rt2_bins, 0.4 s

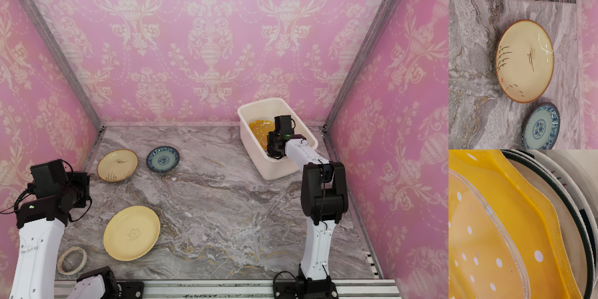R 549 -254 95, 63 7 -77, -77 -7 -63, 29. L 277 393 229, 69 22 -68, 71 -8 70, 29. Camera -109 -46 883, 62 0 -78, 0 -100 0

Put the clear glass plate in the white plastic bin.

0 114 127 136 127 131 128 173 128 128 128 128 128 128 174
